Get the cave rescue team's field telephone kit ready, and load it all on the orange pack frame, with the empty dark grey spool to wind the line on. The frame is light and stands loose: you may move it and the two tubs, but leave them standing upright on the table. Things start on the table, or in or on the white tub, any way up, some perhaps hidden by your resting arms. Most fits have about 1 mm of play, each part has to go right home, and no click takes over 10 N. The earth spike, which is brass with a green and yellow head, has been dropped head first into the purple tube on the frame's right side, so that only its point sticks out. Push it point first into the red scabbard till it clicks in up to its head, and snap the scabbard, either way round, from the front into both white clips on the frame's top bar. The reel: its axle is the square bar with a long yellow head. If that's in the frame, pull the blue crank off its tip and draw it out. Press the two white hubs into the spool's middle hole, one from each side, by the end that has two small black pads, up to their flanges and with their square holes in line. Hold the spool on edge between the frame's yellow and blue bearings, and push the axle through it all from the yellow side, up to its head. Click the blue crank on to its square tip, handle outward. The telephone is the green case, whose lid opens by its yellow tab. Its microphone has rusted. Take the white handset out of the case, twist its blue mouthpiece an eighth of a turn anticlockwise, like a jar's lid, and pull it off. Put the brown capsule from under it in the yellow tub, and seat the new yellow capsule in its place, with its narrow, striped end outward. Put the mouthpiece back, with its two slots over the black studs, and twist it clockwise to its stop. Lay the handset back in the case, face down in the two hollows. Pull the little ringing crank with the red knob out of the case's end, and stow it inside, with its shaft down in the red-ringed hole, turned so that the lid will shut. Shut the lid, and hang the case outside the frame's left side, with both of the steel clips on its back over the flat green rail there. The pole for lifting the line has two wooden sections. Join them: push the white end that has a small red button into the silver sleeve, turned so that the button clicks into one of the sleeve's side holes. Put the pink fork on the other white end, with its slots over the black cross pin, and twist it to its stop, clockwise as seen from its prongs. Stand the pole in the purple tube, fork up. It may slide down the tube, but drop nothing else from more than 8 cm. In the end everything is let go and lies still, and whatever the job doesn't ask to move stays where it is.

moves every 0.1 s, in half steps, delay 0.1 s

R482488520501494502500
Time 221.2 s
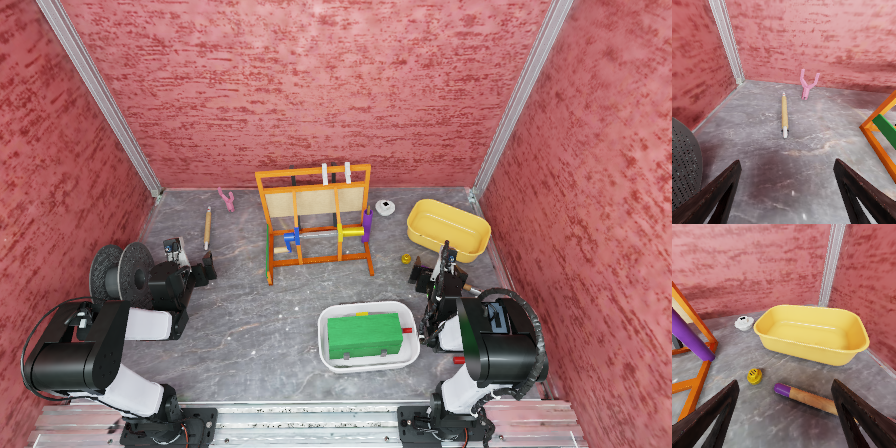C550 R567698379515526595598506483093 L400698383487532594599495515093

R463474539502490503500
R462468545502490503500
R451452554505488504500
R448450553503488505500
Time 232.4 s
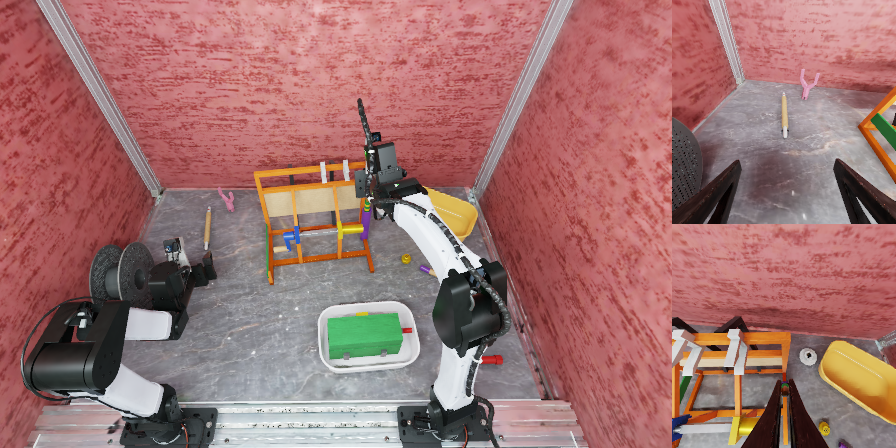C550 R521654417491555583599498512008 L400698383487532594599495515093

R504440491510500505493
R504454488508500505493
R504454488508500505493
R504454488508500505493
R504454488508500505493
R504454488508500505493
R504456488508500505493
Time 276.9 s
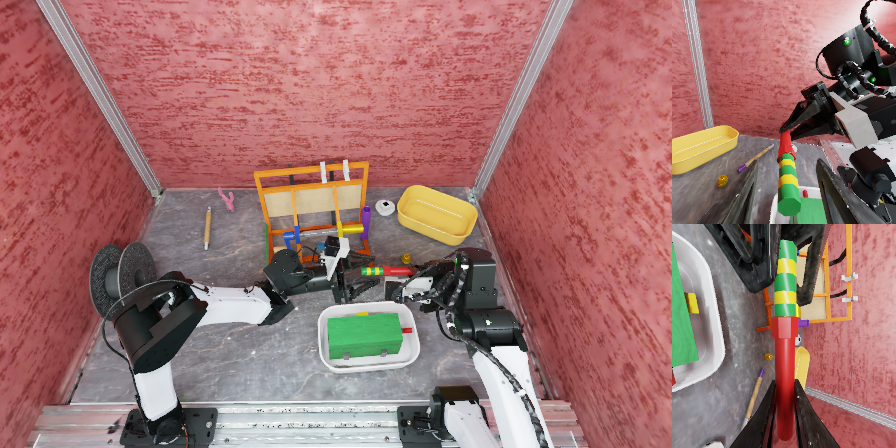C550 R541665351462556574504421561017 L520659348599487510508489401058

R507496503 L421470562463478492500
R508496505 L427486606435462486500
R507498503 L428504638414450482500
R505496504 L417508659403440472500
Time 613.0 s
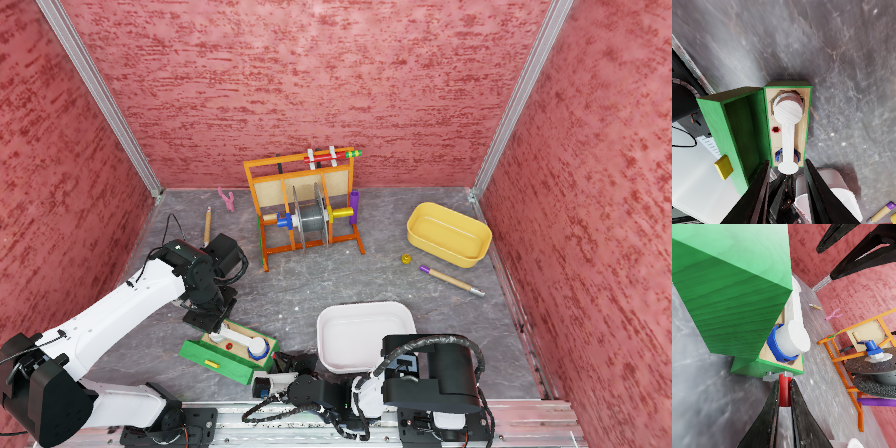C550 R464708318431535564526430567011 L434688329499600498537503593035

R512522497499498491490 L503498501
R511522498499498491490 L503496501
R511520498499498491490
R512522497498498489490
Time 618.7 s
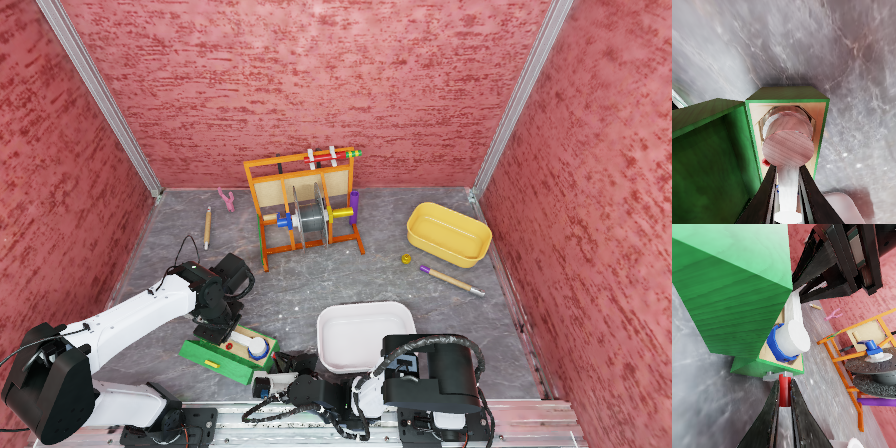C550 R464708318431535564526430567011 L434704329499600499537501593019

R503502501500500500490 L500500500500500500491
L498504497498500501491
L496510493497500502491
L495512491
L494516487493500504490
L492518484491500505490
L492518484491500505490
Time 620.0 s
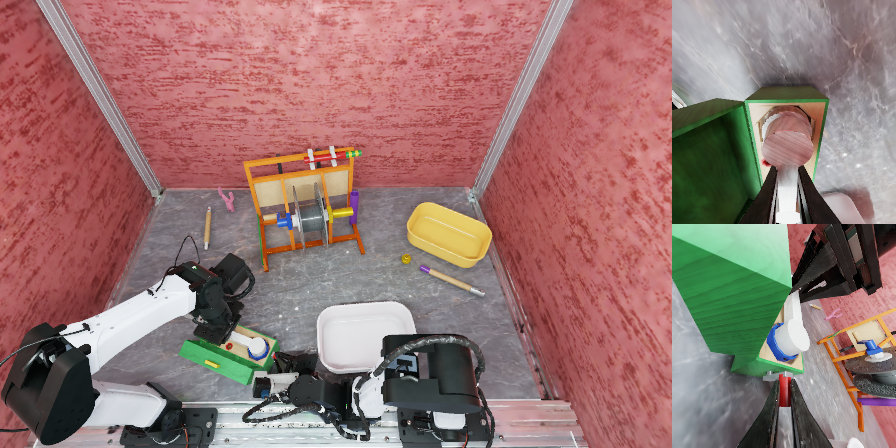C550 R464708318431535564526430567011 L434704329498600500537501593018

L492518484491500505490
L492518484491500505490
L491518485491500505490
L491518485491500505490
L492518484491500505490
L492518484491500505490
R506508501500500496490 L492518484491500505490
R513514502500502493490 L491518485491500505490
R517522501500502488490 L491518485491500505490
R523528503501502486490 L492518484491500505490
R525530503501504483490 L492518484491500505490
R528536504502504480490 L491518485491500505490
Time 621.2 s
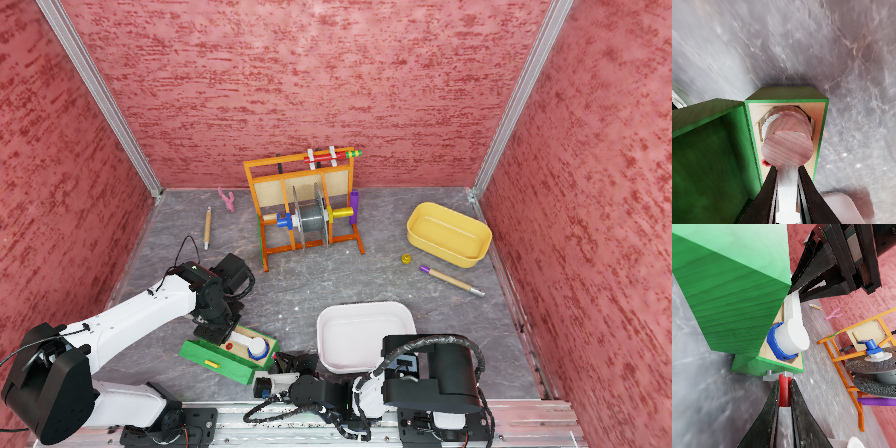C550 R464708318431535563526430567011 L434704329498600500537501593018

R530536503502504480490 L491518485491500505490
R534534502502504480490 L492518484491500505490
R533530501501504483490 L492518484491500505490
R532524499501504486490 L491518485491500505490
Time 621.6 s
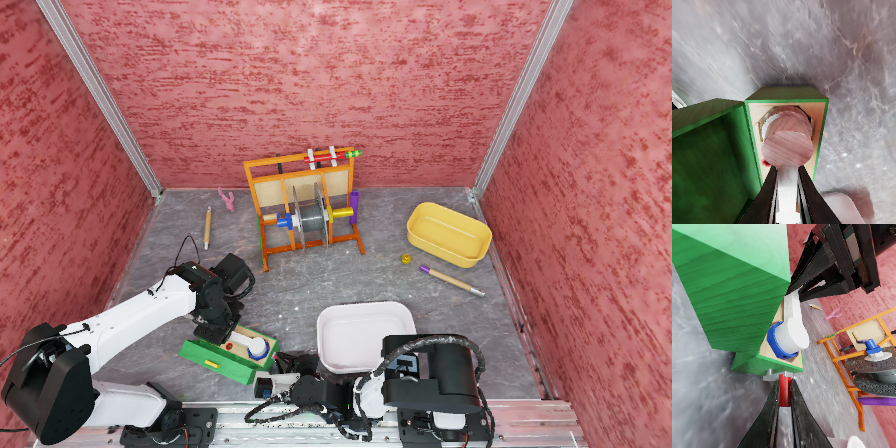C550 R465708317431535563526430567011 L434704329498600500537501593018

R533522496502504487490 L491518485491500505490
R536518494502504487490 L491518485491500505490
R536516494501504490490 L492518484491500505490
R536512494502504492490 L492518484491500505490
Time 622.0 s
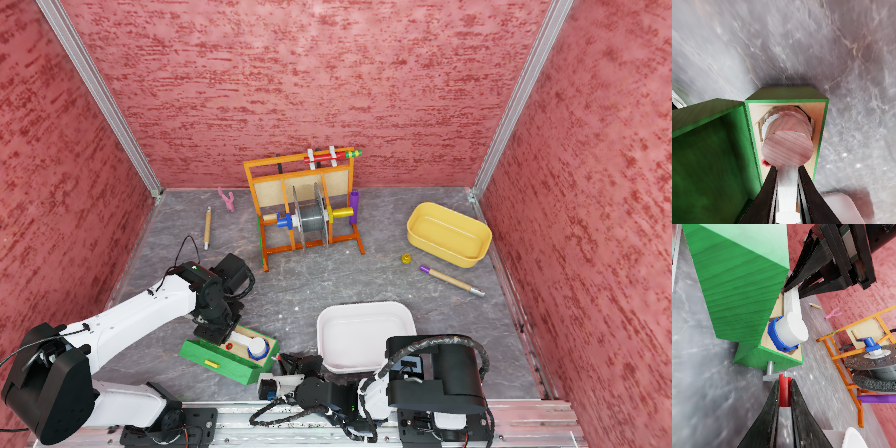C550 R467708316431535563526430567011 L434704329498600500537501593018

R531508493501502494490 L492518484491500505490
R526502493501502497490 L492518484491500505490
R525498494 L491518485491500505490
R514484492500502504490 L491518485491500505490
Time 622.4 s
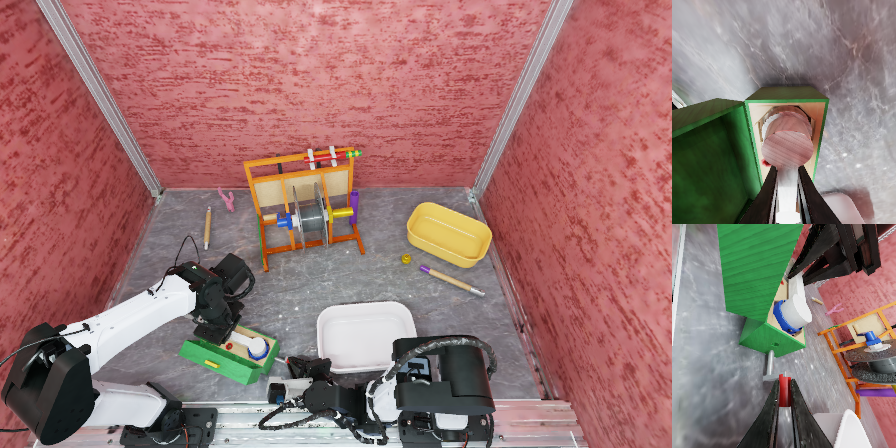C550 R474712315434540563520428567011 L434704329498600500537501593018

R481444493500502526490 L492518484491500505490
R478446495501502528490 L492518484491500505490
R474446495501502528490 L492518484491500505490
R472444496501500528490 L492518484491500505490
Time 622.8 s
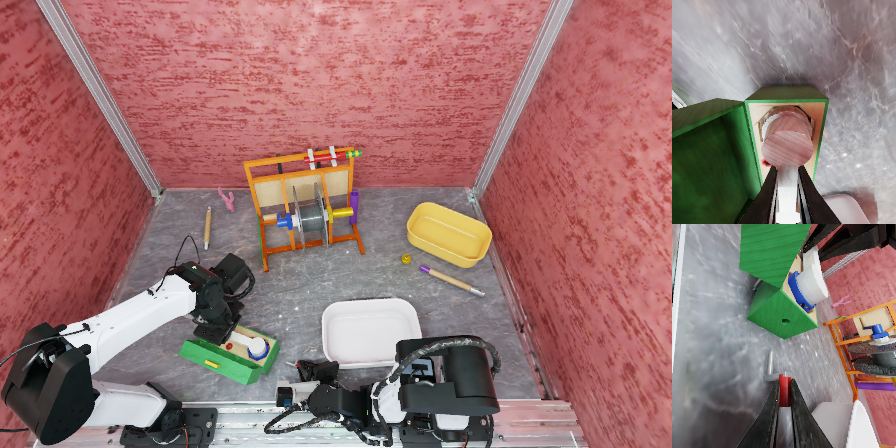C550 R477715315436543564517427567011 L434704329498600500537501593018

R470444497501500528490 L492518484491500505490
R469444495501500528490 L492518484491500505490
R469444495501500528490 L491518485491500505490
R469444495501500528490 L491518485491500505490
R469444495501500528490 L492518484491500505490
R469444495501500528490 L492518484491500505490
R469444495501500528490 L492518484491500505490
R470446497501500528490 L491518485491500505490
R470446497500500526490 L491518485491500505490
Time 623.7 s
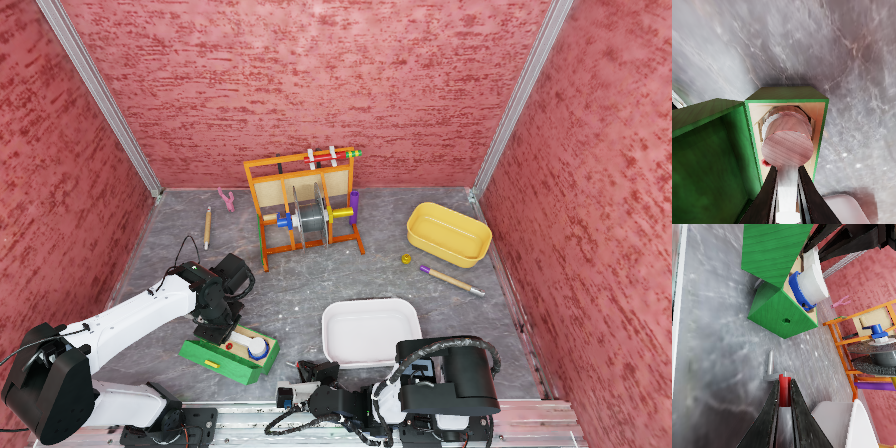C550 R477715314436543564517427566011 L434704329498600500537501593018

R471448502500502526490 L492518484491500505490
R472448501500502526490 L492518484491500505490
R471450502500502526490 L492518484491500505490
R471450502500502526490 L492518484491500505490
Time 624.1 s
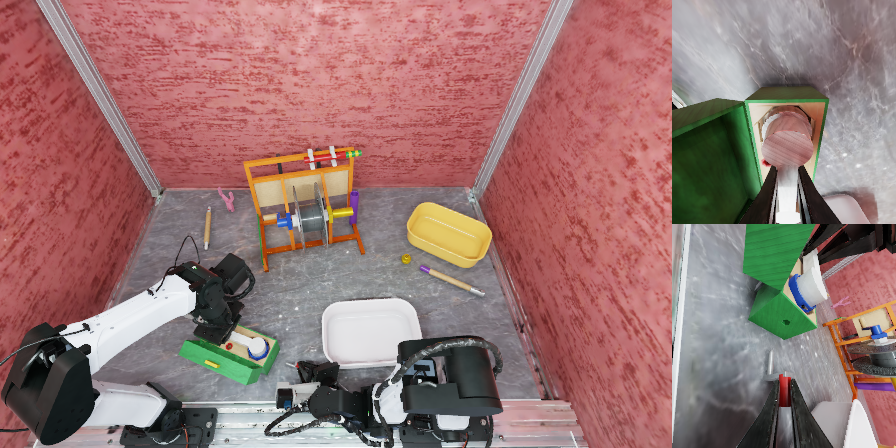C550 R477714314436543563517427567011 L434704329498600500537501593018

R471450502500502526490 L492518484491500505490
R471450502500502526490 L492518484491500505490
R471450502500502526490 L491518485491500505490
R471450502500502526490 L491518485491500505490
R471450502500502526490 L492518484491500505490
R471450502500502526490 L492518484491500505490
R473454502500502523490 L491518485491500505490
R478464502501502521490 L492518484491500505490
R482472502500502516490 L492518484491500505490
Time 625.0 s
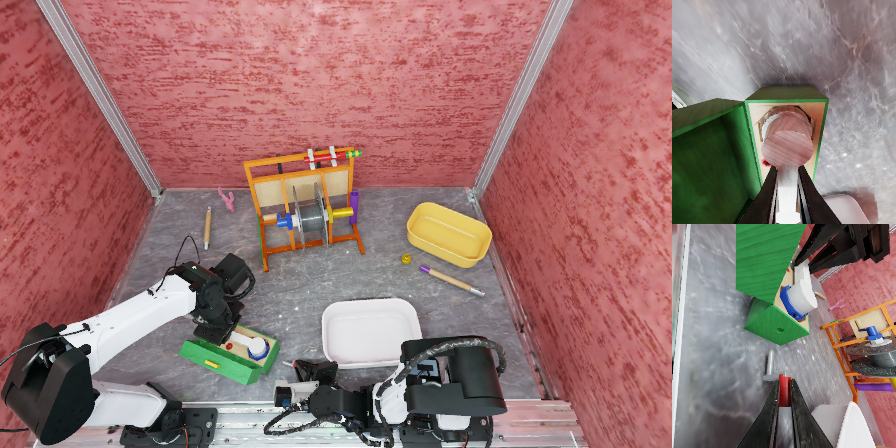C550 R476711314434540563521429567011 L434704329498600500537501593018

R485474502501502513490 L492518484491500505490
R485478502500500512490 L491518485491500505490
R485478502500500512490 L491518485491500505490
R485478502500500512490 L492518484491500505490
R485478502502500511490 L492518484491500505490
R485478502502500511490 L492518484491500505490
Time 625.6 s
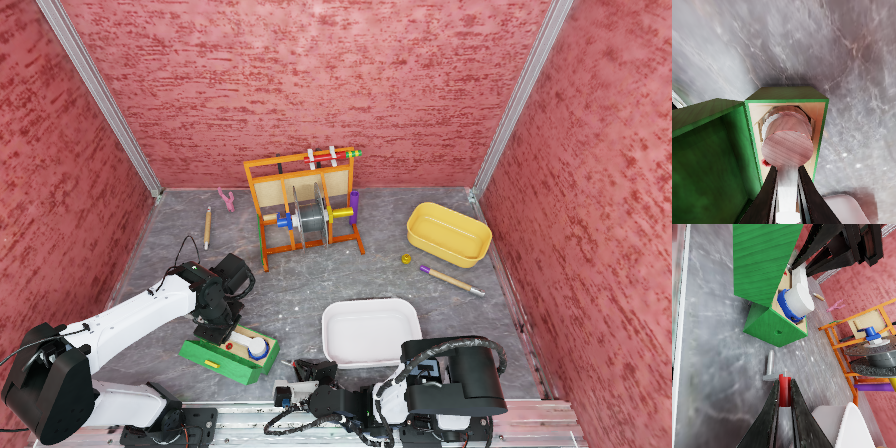C550 R476711314433539563522429567011 L434704329498600500537501593018

R488480503502500511490 L492518484491500505490
R488482503501500509490 L491518485491500505490
R489484502501500509490 L491518485491500505490
R489486502501500506490 L492518484490500504490
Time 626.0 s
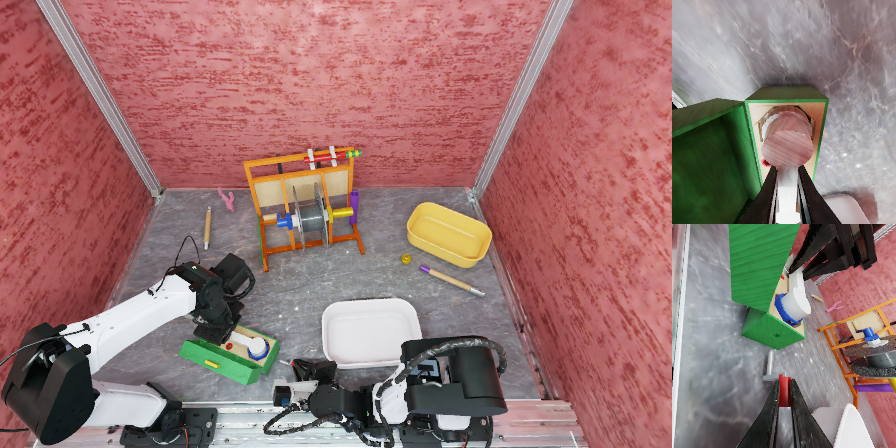C550 R475710314433538563523429567011 L434704329498600500537501593018

R490486504501500506490 L492518484491500505490
R490486504501500506490 L492518484491500505490
R490486504501500506490 L492518484491500505490
R489486502501500506490 L491518485490500504490
R492486502501500506490 L491518485491500505490
R491488501501500506490 L492518484491500505490
R492490502 L492518484491500505490
R494490501 L491518485491500505490
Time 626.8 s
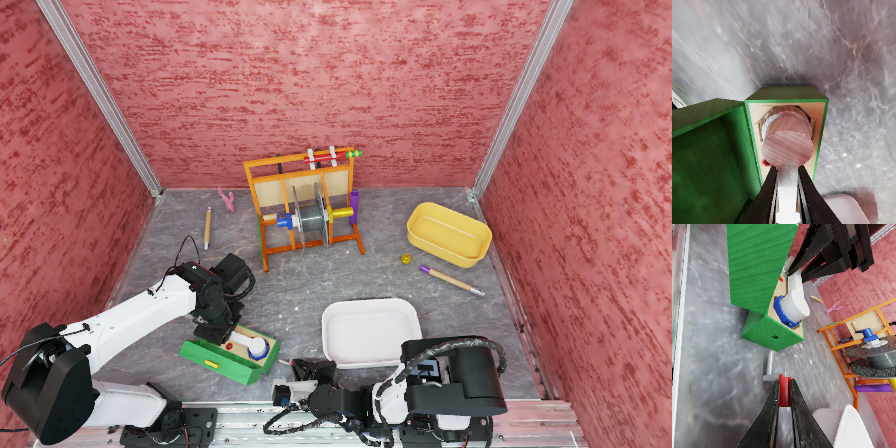C550 R475709314432537563524430567011 L434704329498600500537501593018

R494492501 L492518484490500504490
R497478502 L495510491495500503490
R497464502 L499502498498500501490
R498454501 L500500512500490500490
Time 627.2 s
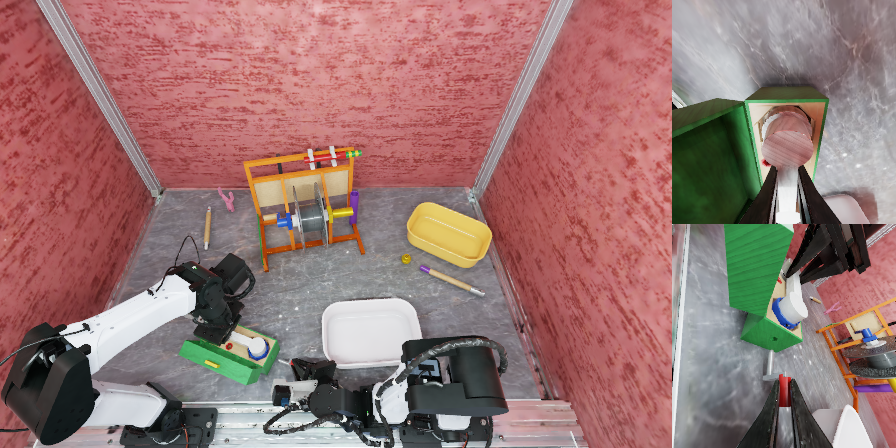C550 R474708314432536563525430567011 L434704329498600500537501593018

R500454500 L499500524500482500490
R504468500500500493490 L500500538500472500490
R509478499501500490490 L501500548502464499490
R509494499500500488490 L499500557504460500490
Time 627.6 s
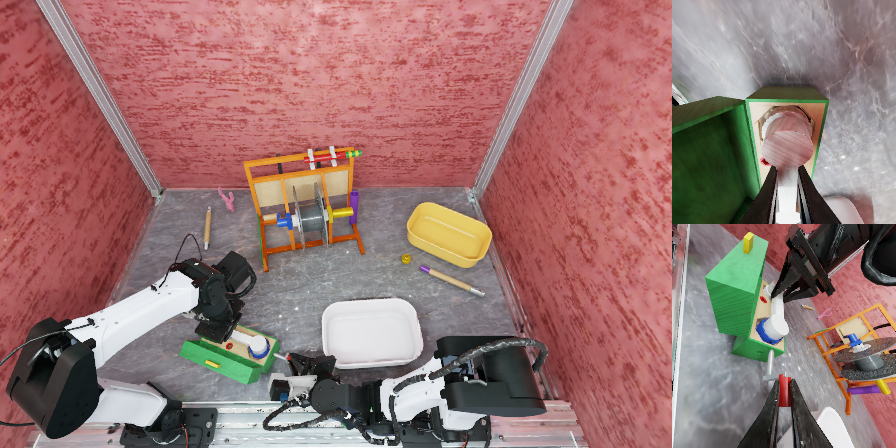C550 R474698314430533564529431567011 L434704330498600497532503595018

R506506499501500490490 L498500562506458499490
R504512500501500490490 L498492558507466500490
R500508500500500493490 L497486553509474499490
R500506500 L498474543509484499490
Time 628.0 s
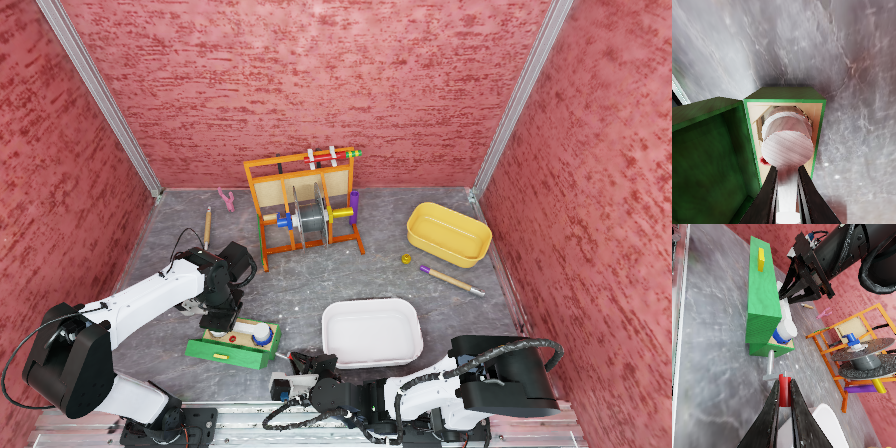C550 R475698314431535563527431567011 L434704335498600495517506598018

L500462538511492498490
L500444531511496498490
L499436522508498498490
L498436515506498499490
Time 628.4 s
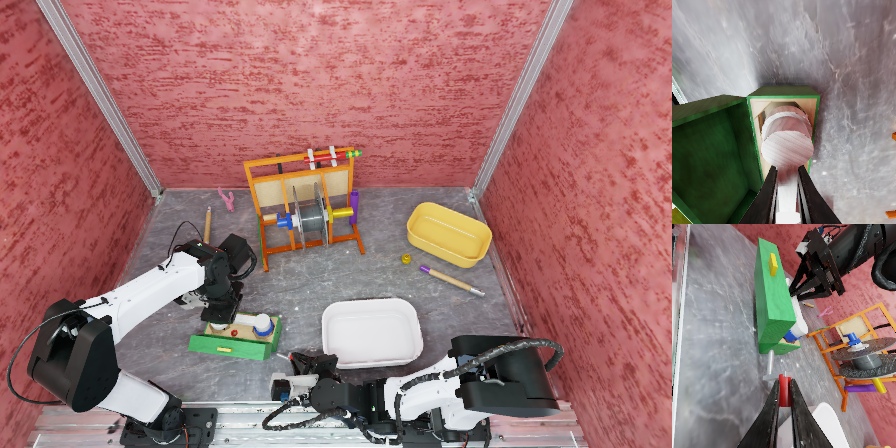C550 R475698314431536563526430567011 L435700339497600497514503599018

L496450505
L493458497
L493460497
L494458499
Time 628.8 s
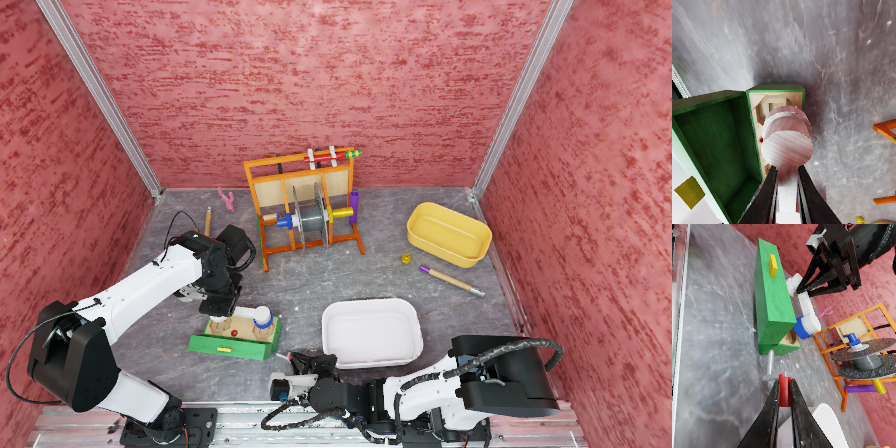C550 R475698314432536563525430567011 L435695340497600499514502599018

L496460500
L496462500
L496462500
L497460502
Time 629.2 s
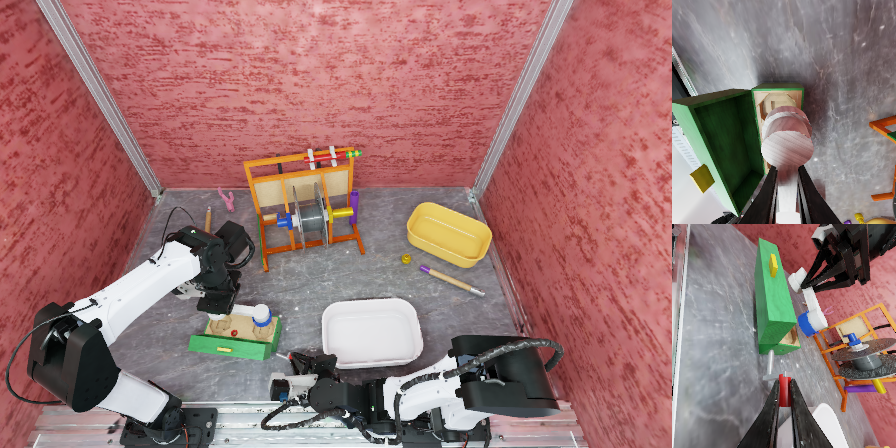C550 R475698314432536563525430567011 L435692340497600498514502599018

L497466502
L496474500
L496480500
L496480500
